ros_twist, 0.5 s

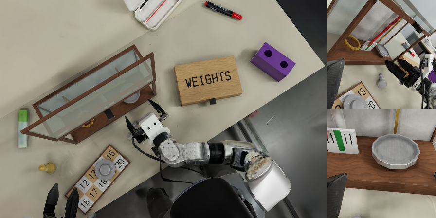R 320 2 56, 95 7 -31, 8 -100 2, 77. L 231 260 171, 74 -67 -9, -46 -60 66, 79. Camera 151 26 952, 15 -10 -98, -54 -84 0

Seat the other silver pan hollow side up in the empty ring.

right_twist: {linear: {x: -0.041, y: 0.066, z: 0.003}, angular: {x: -0.10, y: 0.11, z: 0.65}}
right_gripper: {position: 0.079}
left_twist: {linear: {x: 0.000, y: 0.000, z: 0.000}, angular: {x: 0.00, y: 0.00, z: 0.00}}
left_gripper: {position: 0.079}
